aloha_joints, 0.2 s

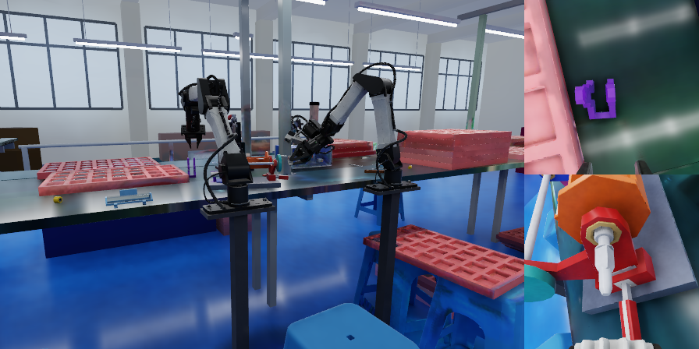R joints 22 101 50 -3 -55 -11, 292 -43 94, 1 88 -47, 79 -29 -54, 39. L joints 1 134 130 -57 7 13, 571 296 148, 49 -12 -87, -24 -97 0, 24. Camera -882 649 288, 89 -42 -18, -43 -90 0
[0.011, 2.341, 2.273, -0.991, 0.128, 0.222, 0.26, 0.389, 1.766, 0.868, -0.047, -0.953, -0.188, 0.41]

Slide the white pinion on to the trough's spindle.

[0.011, 2.341, 2.273, -0.991, 0.128, 0.222, 0.27, 0.401, 1.803, 0.901, 0.008, -0.999, -0.158, 0.00]
